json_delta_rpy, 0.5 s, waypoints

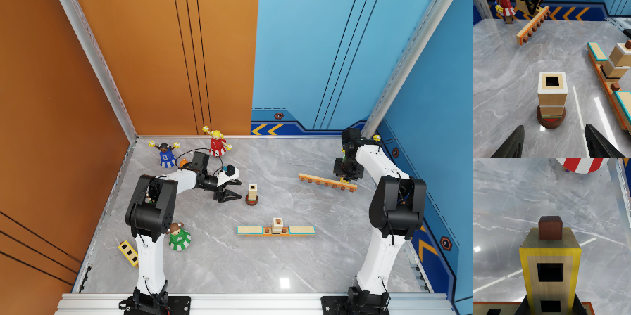R 452 -379 83, 23 -24 -94, -37 -92 14, 31. L 385 54 84, -2 -92 -39, -100 1 3, 62. Camera -122 63 883, 64 0 -77, 0 -100 0

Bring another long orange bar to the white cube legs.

{"right": {"position": {"x": 50.0, "y": 0.0, "z": 90.0}, "rotation": {"roll": -20.7, "pitch": -22.5, "yaw": 3.0}, "grip": 0.00}, "left": {"position": {"x": 0.0, "y": 0.8, "z": -0.1}, "rotation": {"roll": 0.3, "pitch": 0.4, "yaw": -0.5}, "grip": 0.67}}
